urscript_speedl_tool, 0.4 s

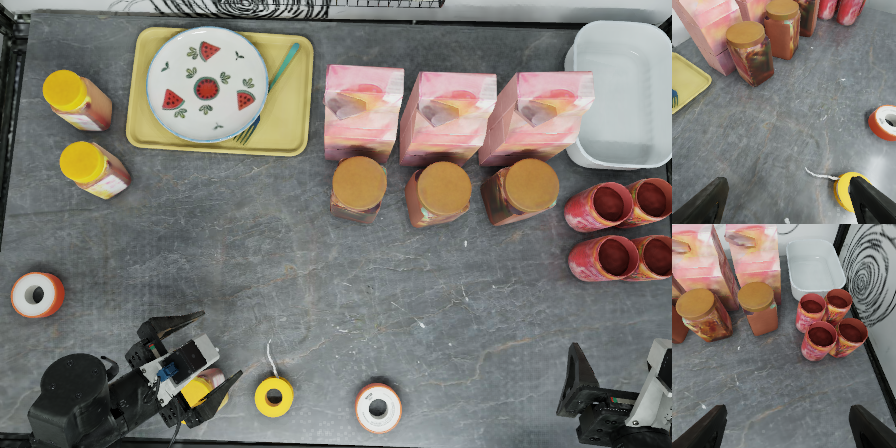R 328 619 -61, 9 62 78, 99 1 -12, 89. L -146 688 -52, 68 57 47, 56 2 -83, 86. Camera 865, 1 99 15, 100 -1 0

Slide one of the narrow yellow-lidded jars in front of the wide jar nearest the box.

speedl(in_tool([0.000, 0.000, 0.000, 0.00, 0.00, 0.00]), a=5) # right
rq_move(0) # right
speedl(in_tool([-0.051, 0.028, -0.058, -0.24, 0.07, 0.20]), a=5) # left
rq_move(13) # left
